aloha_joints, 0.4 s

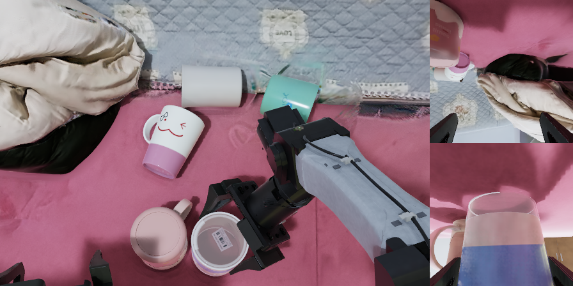R joints 24 110 69 -63 -46 73, 218 -22 88, -44 60 -67, -82 -58 2, 91. L joints -73 57 50 -85 -46 93, 150 170 212, 68 23 -70, -27 96 5, 92. Camera 108 -23 744, 38 4 -92, 9 -100 0
[-1.271, 0.991, 0.880, -1.484, -0.795, 1.616, 1.00, 0.411, 1.923, 1.210, -1.098, -0.811, 1.269, 0.99]

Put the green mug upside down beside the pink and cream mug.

[-1.190, 1.011, 0.926, -1.436, -0.756, 1.686, 1.00, 0.399, 1.919, 1.232, -1.129, -0.810, 1.258, 1.00]
